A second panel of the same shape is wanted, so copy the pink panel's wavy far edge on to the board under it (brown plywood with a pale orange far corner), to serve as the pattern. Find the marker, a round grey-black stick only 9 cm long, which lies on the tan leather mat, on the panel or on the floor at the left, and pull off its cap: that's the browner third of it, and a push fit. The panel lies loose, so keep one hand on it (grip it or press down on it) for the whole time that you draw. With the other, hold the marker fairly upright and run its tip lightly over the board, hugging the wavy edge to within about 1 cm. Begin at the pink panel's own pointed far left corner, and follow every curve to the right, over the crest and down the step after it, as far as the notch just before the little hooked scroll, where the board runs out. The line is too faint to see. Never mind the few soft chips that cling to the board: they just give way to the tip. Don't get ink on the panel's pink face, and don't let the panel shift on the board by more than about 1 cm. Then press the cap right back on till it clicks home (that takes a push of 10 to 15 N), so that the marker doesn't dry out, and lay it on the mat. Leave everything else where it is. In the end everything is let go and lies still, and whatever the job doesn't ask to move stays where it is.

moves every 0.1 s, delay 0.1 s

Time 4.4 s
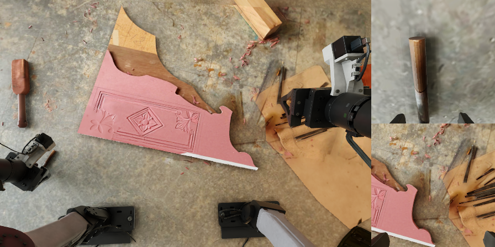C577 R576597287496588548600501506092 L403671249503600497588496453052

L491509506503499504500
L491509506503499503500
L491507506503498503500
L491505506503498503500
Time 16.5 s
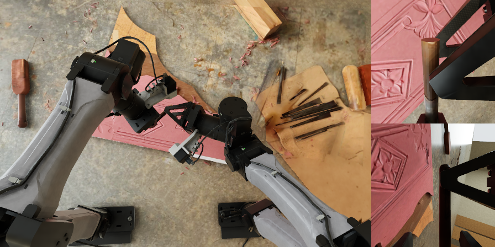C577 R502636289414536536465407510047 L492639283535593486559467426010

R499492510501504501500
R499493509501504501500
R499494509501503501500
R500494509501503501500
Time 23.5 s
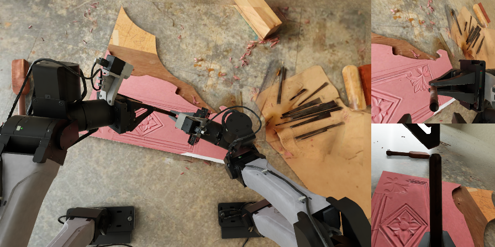C577 R505637289411518542535469588011 L489620289572561534569444454041

hold
L508508501
L515514501
L518518502
L510513506501497501500
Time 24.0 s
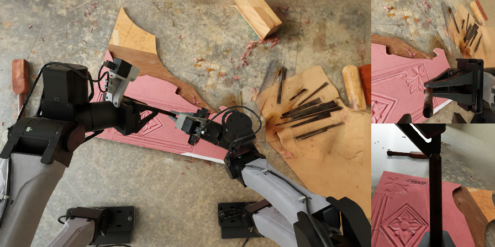C577 R505637289411518542535469588011 L494623287574560530566442453041

L506510510502496502487
L504510510502496502487
L504512508502496502493
L504513507501497502500
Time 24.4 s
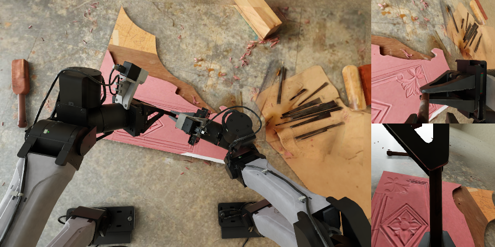C577 R505637289411518542535469588011 L497625288574559531566442453029

L503512507501497502500
L502510508501497503500
L503511507501497503500
L503512506501497503500
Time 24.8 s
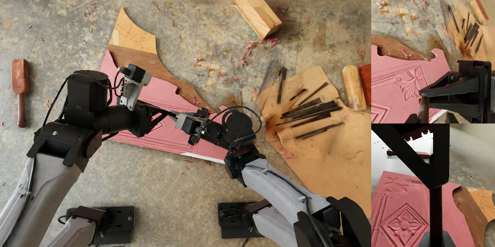C577 R505637289411518542535469588011 L498627289574559532567443453029

L502511506500498502500
L500509506500498502500
L499507506500498502500
L499507506500498502500
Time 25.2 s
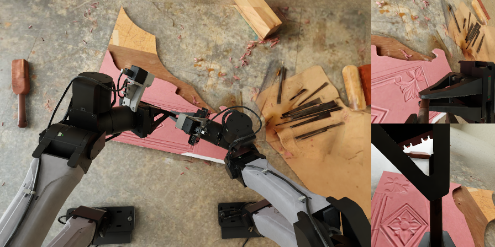C577 R505637289411518542535469588011 L499628288574559532567443453029

L499507506500498502500
L498507506500498502500
L498507505
L498507504
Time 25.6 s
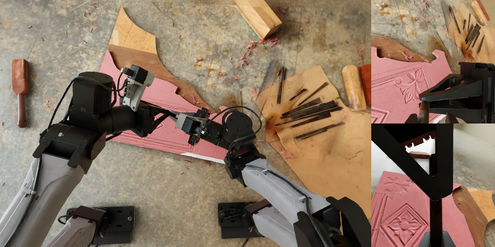C577 R505637289411518542535469588011 L499628289573559534567443452029

L498507503
L498505501
L499502500
hold
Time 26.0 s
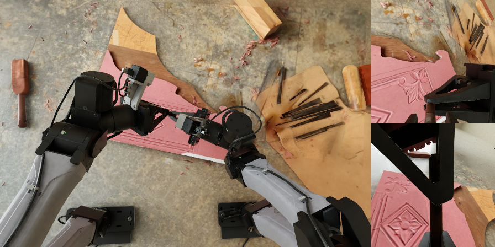C577 R505637289411519542535470589011 L499630290572561534569444454029

hold
hold
L500499500500500500472
L500499500500500500472
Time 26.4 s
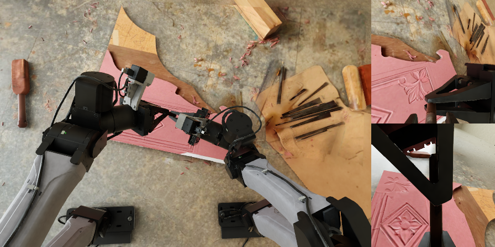C577 R505637289411519542535470589011 L499630290572561534569444454011

L500499500500500500490
L500499499500500500491
L500499499500500500491
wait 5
R505514500494502497490 L500491504504500499491
R510529499488505494490 L499483509507499498491
R510530499488505494490 L499482510508499498491
R514542497483507492490 L498476513511498497491
R518552495479508490490 L497469517514498496491
R521558493477509488490 L497465518516498496491
R523563492475510487490 L498461519517498496491
R523564492475510487490 L498461519517498496491
R523564491475510487490 L498461519517498496491
R523564491475510487490 L498461519517498496491
R523563492475510487490 L498461519517498496491
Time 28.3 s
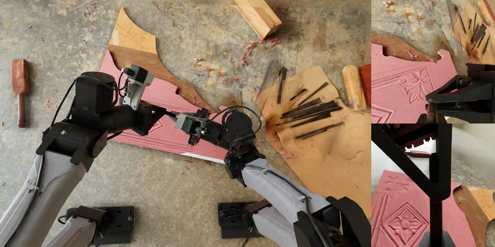C577 R505638289411519542535470589011 L498630290571561534569444455011

R523563492475510487490 L498461519517498496491
R523563492475510487490 L499462519517498496491
R521561490475509488490 L492455517516499496491
R507531489486503494490 L490471504506502498491
R494495501502499496490 L477509502490503502491
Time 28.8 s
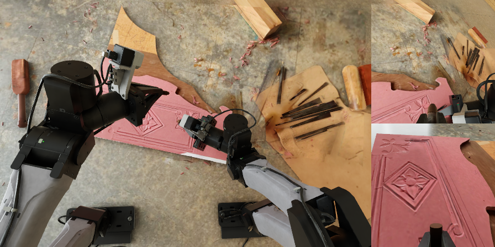C577 R513658286421544543542488590011 L495605298572543554569456442011

R487483506509497495490 L471532505482503504491
R485479507511496496490 L480545500478505504491
R483474511515496493490 L485558504475505510491
R481473513517496491490 L486564507474505514491
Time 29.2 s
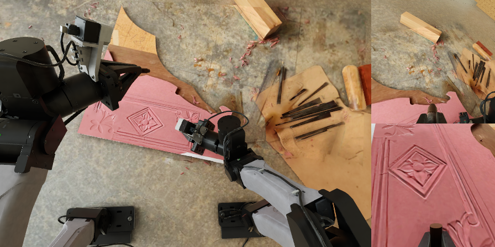C577 R512661284424550541540486591011 L486599304569542559572461443011

R479473513518495489490 L482563512475503517491
R479475513518495488490 L477569514475501519491
R481477513518496487490 L475574514475500521491
R485477513515497492490 L483572504475500517491
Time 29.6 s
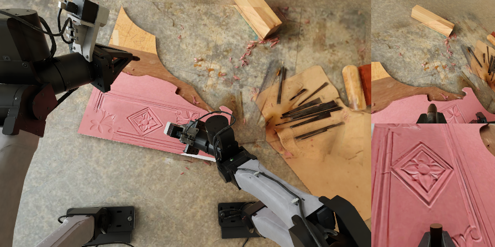C577 R506661284430558542530471591010 L479601315562553558578471444011

R485475514515497493490 L483572502475500516491
R484476515515497492490 L482573503474499517491
R478476514517496490490 L477573512475498520491
R480476513515496494490 L482573504475499516491
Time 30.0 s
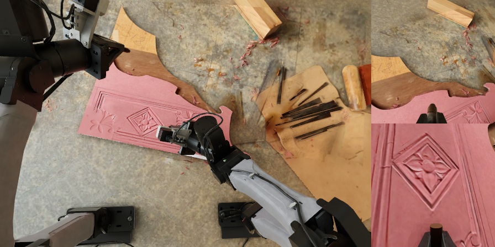C577 R503660284437564544523461589010 L473605323551562559583482447011

R483480513514497494490 L482575500474499515491
R484486513514497492490 L481577501474499517491
R480488513515496489490 L478577510475498519491
R482486512513496493490 L483576501474498515491
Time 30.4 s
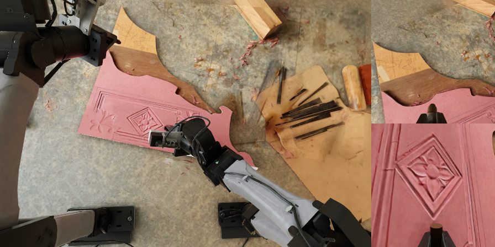C577 R500661283443567546513452587010 L467609331540570560586494450011

R487483514510498498490 L489573488474499510491
R487483514510499498490 L489572487474499511491
R484487514511498498490 L485574496475499515491
R483486512510498499490 L487573495475499513491
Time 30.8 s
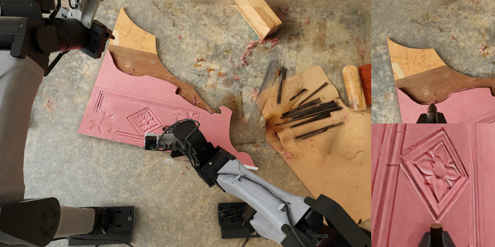C577 R500663284448570549508447584010 L463612336531574560588502453011

R485484512509498502490 L492574487474500509491
R486480513508499505490 L497569477474500506491
R485485513508498503490 L493572486475500510491
R484485512508498504490 L494571486475500509491
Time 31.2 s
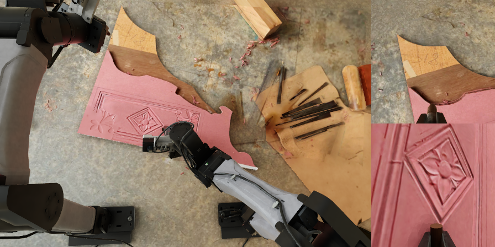C577 R500664284450571550505445583010 L460615339524576560589507455011

R484485512508498504490 L496570485475500507491
R486485510506498504490 L500569478474501505491
R485489510506498503490 L496571484475501508491
R486492510506498503490 L491579493474500513491
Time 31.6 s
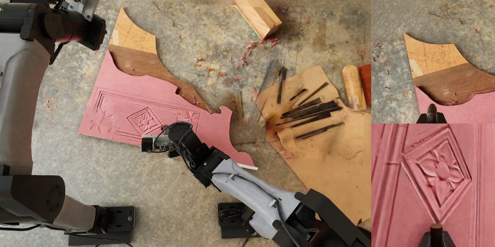C577 R499664284451570551504443582010 L458617342520578560589511456011

R486492509506498503490 L493580491474500512491
R488492507505498504490 L497578483473500509491
R489492506504498503490 L500571474474501506491
R489495505503498503490 L497572480475500509491
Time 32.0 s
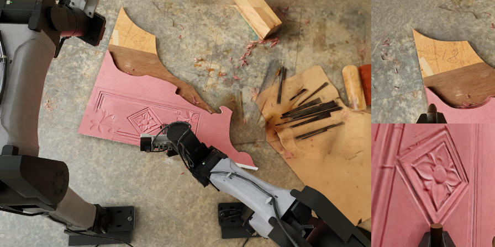C577 R498664285450569553504441581010 L455621346512580559589517459011

R489495505503498503490 L499571480475501508491
R490495505503498503490 L500570480475501506491
R490495504503498503490 L502569476475502505491
R491498503502498503490 L500572480475501507491
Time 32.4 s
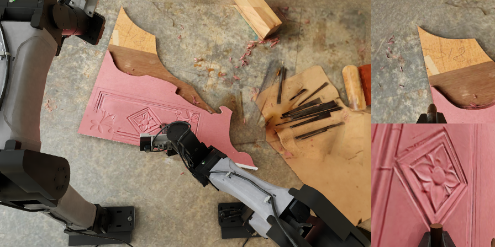C577 R498664286450568553504441580010 L453623348508581559589520460011

R491498503502499503490 L501571479475501507491
R491498503502499503490 L502571478475501506491
R492498502502498502490 L504570475475502504491
R492498501501498502490 L505567474475502504491
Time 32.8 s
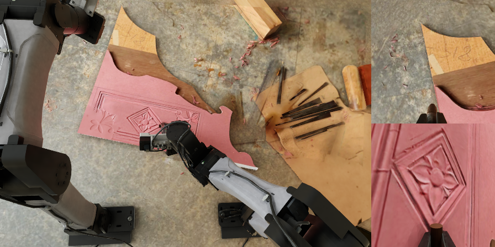C577 R497664286450568554504440580010 L451624349505581558589522461011

R493498501 L506567474475502503491
R493498501 L506567474475502503491
R493500501 L503567479476501505491
R495501499 L500560481480501507491
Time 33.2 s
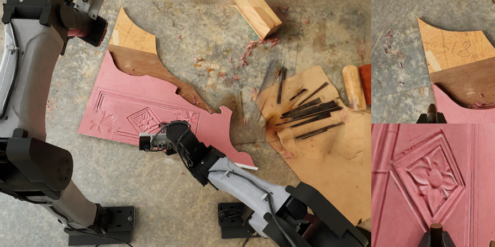C577 R497664287449567554505439579010 L452632348504586551588521458011

R497503498 L497547485484500508491
R499504497499499499490 L495534487489499507491
R500504497 L495529488490499506491
R501505496 L496529489491499506491
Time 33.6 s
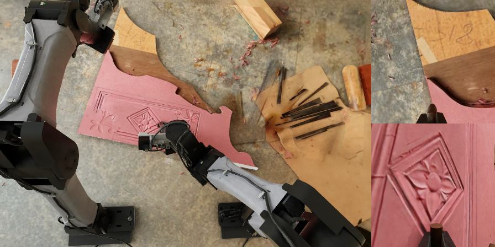C577 R496664287448566555505438579010 L452639348499589546587523457011

R501506495 L497531490491500506491
R501507495497499498490 L498531491491500506491
R501508494497499498490 L498531492491500505491
R501508494497499498490 L498528491492499504491
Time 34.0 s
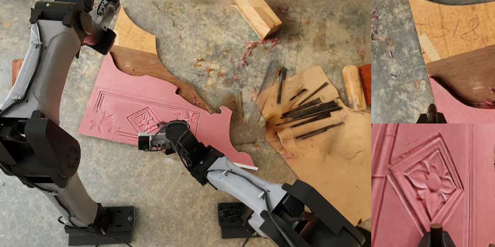C577 R496664287448566555505438579010 L451642348495589544586526457011

R501508494497499498490 L498524490492499503491
R501508495497499498490 L499520490493500502491
R502508495497499498490 L499520489493500501491
R502508495497499498490 L500520489493500501491
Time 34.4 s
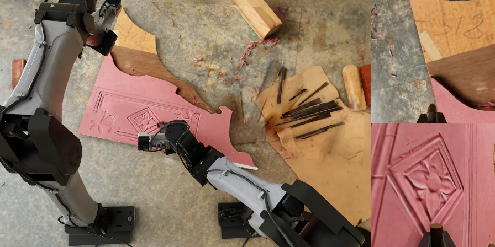C577 R496664287448566555505438578010 L451643349493589544586528457011

R502507495497499498490 L500520488492500501491
R502507495497499498490 L500517490493500501491
R502507495497499498490 L500513491494500500491
R502507495497499498490 L500509491495500500491
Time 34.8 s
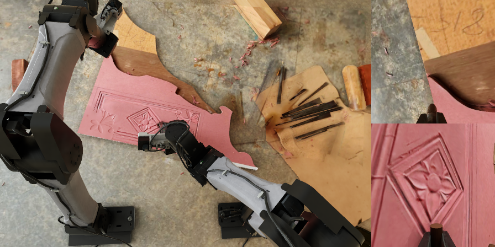C577 R496664287449566555505438578010 L451647348493591541586527456011

R502506496497499499490 L500505493496500500491
R502506496 L500502495
R502506496 L500500498
R502506496
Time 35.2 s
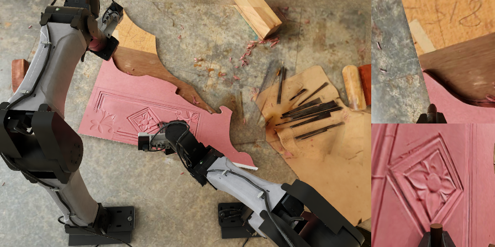C577 R496664287449566555505438578010 L451649346493592538586525455011

R502506496
R502506496 L500498502
R502506496 L500497502
R501506496 L500497502
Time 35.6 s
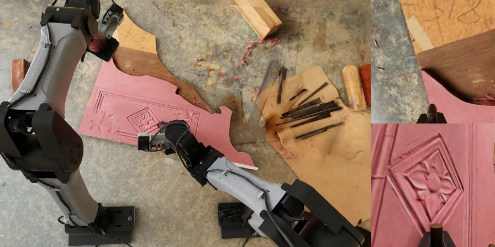C577 R496664287448566555505438578010 L451649345493593537586525455011

R502506496 L500497503
R502506496 L500497502
R502506496 L500497502
R503508495497499498490 L502496517
R505511495496499497490 L503495532503499499491
R506512495496499497490 L503497534
R506512495496499497490 L503507526
R506512495496499497490 L502513519497499500491
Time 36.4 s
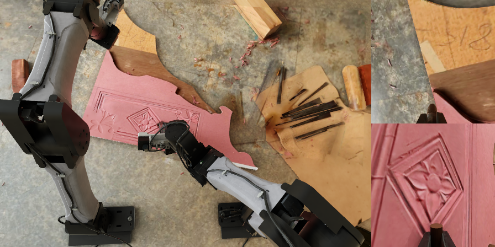C577 R496664287448565555505438578010 L451648357493591542586527456011

R506512494496499497490 L501518514
R506512494496500497490 L501523507497499500491
R506512494495500497490 L499524496496499500491
R507512494495500497490 L499521495
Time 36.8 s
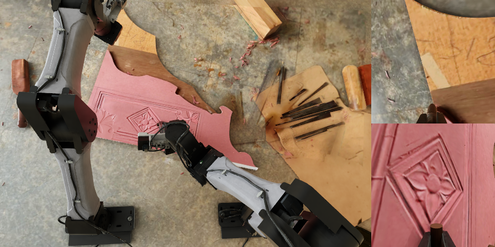C577 R496664287448565555505438578010 L451653361493591540586526455011

R507512494495500497490 L499518495
R507512494495500497490 L498510498
R506512494495500497490 L499499502505499500491
R507512494495500497490 L498494503507499500491
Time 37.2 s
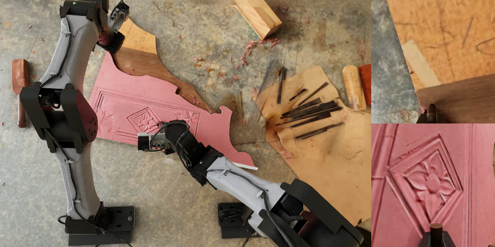C577 R496664287448565555505438578010 L451662358493593535586523454011

R507512494495500497490 L498494502505499499491
R507512494495500497490 L498496501504499500491
R507512494495500497490 L498499500503499500491
R506512494495500497490 L497502498
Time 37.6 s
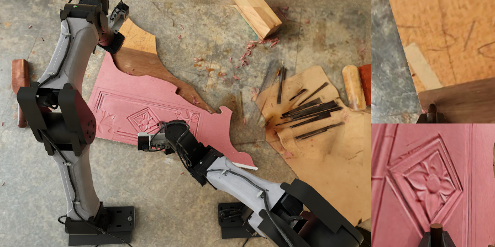C577 R496664287448565555505438578010 L451662359493592538586525455011

R507512494495500497490 L497503497
R507512494495500497490 L498503497
R507512494495500497490 L498502497
R507512494495500497490 L498503496
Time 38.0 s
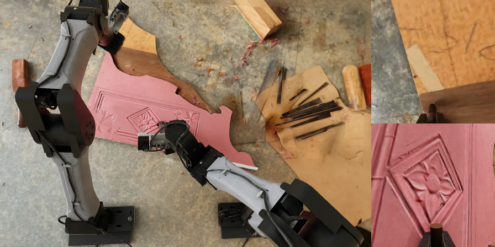C577 R496664287448565555505438578010 L451662359493592540586526455011

R507512494495500497490 L498503495
R506512494495500497490 L498502495
R507512494495500497490 L498502495
R507512494495500497490 L498502495
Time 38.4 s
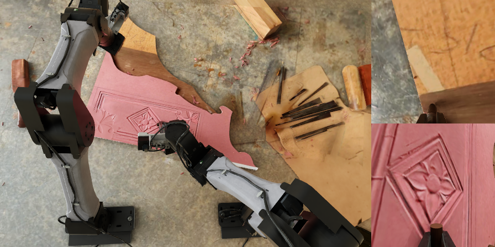C577 R496664287448565555505438578010 L451662359493591541586526456011

R507512494495500497490 L498502495
R506512494495500497490 L498502495
R507512494495500497490 L498502496
R506512494495500497490 L499502496
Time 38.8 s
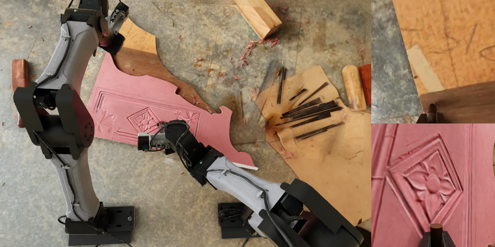C577 R496664287448565555505438578010 L451662359493591541586527456011

R506512494495500497490 L499502496
R507512494495500497490 L500501497
R507512494495500497490 L500501497
R507512494495500497490 L500501497
R507512494495500497490 L499501498
R506512494495500497490 L499501498
R507512494495500497490 L500501498
R507512494495500497490 L500501498
R507512494495500497490 L500501498
R507512494495500497490 L499501498
R506512494495500497490 L499501498
R506512494495500497490 L497501491
R507512494495500497490 L494500485497500500491
R507512494495500497490 L496499482
R506512494495500497490 L498498487500501499491
R507512494495500497490 L501497490
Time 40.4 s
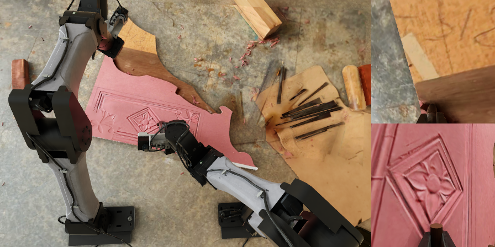C577 R496664287448565555505438578010 L451662354493592539586525455011

R507512494495500497490 L504495490502500499491
R507512494495500497490 L506494488501499499491
R507512494495500497490 L507493488501499498491
R507512494495500497490 L506494487501498498491
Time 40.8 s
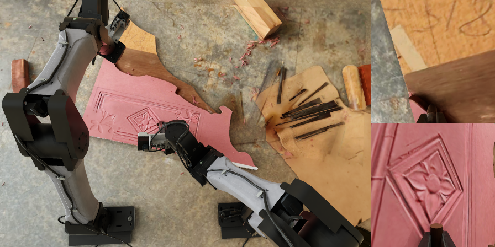C577 R496664287448565555505438578010 L453662350495593538586523454011

R507512494495500497490 L506494487500498498491
R507512494495500497490 L506494485499498498491
R507512494495500497490 L506494484499498498491
R507512494495500497490 L507495481498498498491
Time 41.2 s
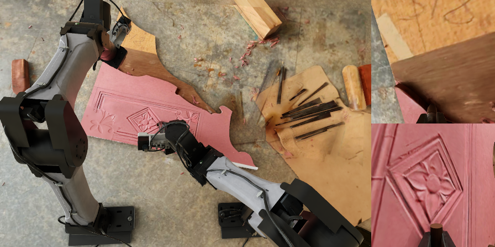C577 R496664287448565555505438578010 L455662345497594535587520455011

R507512494495500497490 L507496479497498498491
R506512494495500497490 L508496480496498498491
R506512493495500497490 L509496480496498498491
R506511494495500497490 L511497478494498497491
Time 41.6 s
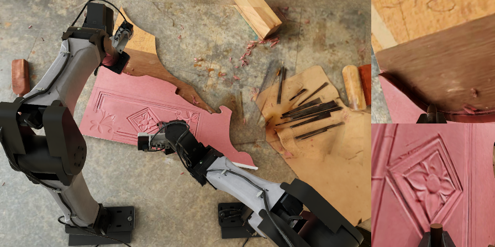C577 R495664287448565555505438578010 L458662340498594533588517456011

R507511494495500497490 L514498476493498497491
R507512494495500497490 L515499477492498497491
R507512494495500497490 L517499477492498496491
R506512493496500497490 L519501479491498496491
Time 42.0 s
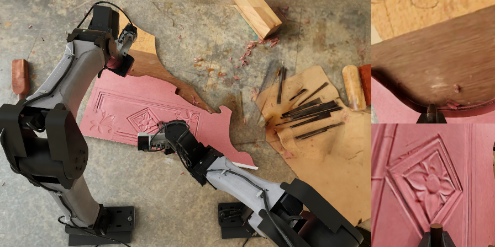C577 R495664287448565555505438578010 L462662337499595530589514457011

R506512493496500497490 L521504480490498496491
R507512493495500497490 L524507482490499496491
R507512494496500497490 L527510482489499496491
R507512494496500497490 L530513484489500496491
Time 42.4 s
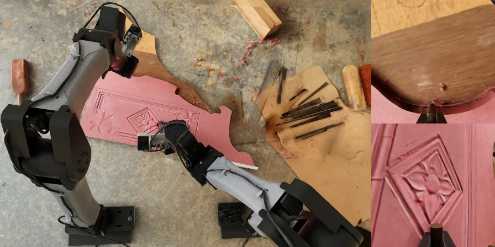C577 R495664287448565555505438578010 L466661335500596528590512459011

R507512494496500497490 L529515486489500495491
R508512494496500497490 L524514488490500495491
R508512494495500497490 L523507494493501495491
R507512494495500497490 L524499499496501494491
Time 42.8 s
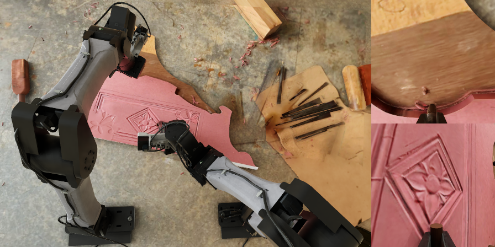C577 R495664287448565555505438578010 L470662335500597525591510460011

R507511493496500497490 L523499499497501494491
R506512493496500497490 L520500499498502495491
R507512493495500497490 L516501500498502495491
R508512494496500497490 L514501501498502496491
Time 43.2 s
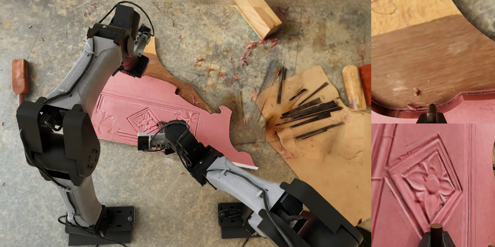C577 R495664287448565555505438578010 L472661335501597523591508460011

R508512494495500497490 L514501501498502496491
R507512493495500497490 L514501501499502495491
R507512493496500497490 L512501501499502496491
R506512493495500497490 L509500501500501497491
